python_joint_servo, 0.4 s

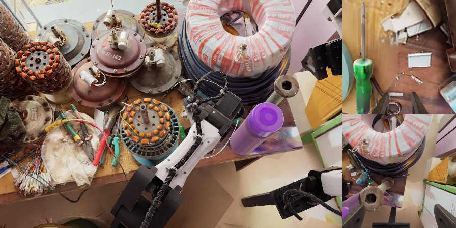R joints -12 78 99 -85 -5 -11, 275 -353 310, 45 -1 -89, 0 -100 1, 94. L joints -59 133 105 -57 -9 -63, 265 -76 19, 18 0 -98, 8 -100 1, 31. Camera 88 86 870, 31 -12 -94, -36 -93 0
right.servo_j([-0.217, 1.355, 1.724, -1.481, -0.093, -0.198])
right.gripper.move(0.094)
left.servo_j([-1.023, 2.318, 1.835, -0.996, -0.150, -1.094])
left.gripper.move(0.031)

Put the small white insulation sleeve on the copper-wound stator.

left.servo_j([-1.025, 2.333, 1.818, -0.995, -0.153, -1.096])
left.gripper.move(0.032)
